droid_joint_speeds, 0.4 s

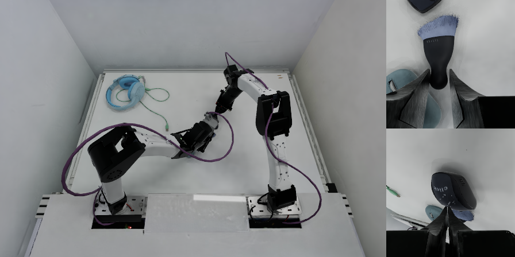R joints 14 139 116 -61 -24 41, 423 -95 52, -2 41 -91, -41 -84 -37, 0. L joints -56 107 54 9 -15 -10, 280 -33 40, 60 -42 -68, -60 -80 -4, 25. Camera -110 13 856, 49 0 -87, 0 -100 0

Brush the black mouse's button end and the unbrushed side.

[0.00, 0.02, -0.03, 0.04, 0.00, -0.01, 1.00, 0.00, 0.00, 0.00, 0.01, 0.00, 0.00, 1.00]
